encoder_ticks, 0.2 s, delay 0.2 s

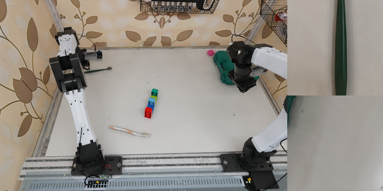R joints 5 95 72 -62 25 78, 319 -348 123, 12 -41 -90, -96 -28 0, 58. L joints 17 146 136 -67 11 95, 533 426 58, 26 -12 -96, -95 -19 -24, 34. Camera -175 122 748, 58 -1 -81, -2 -100 0
2104,3129,2868,1347,2338,2937,58,2237,3707,3595,1290,2174,3125,34

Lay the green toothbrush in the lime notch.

2104,3129,2868,1347,2338,2937,59,2244,3745,3597,1316,2181,3139,34
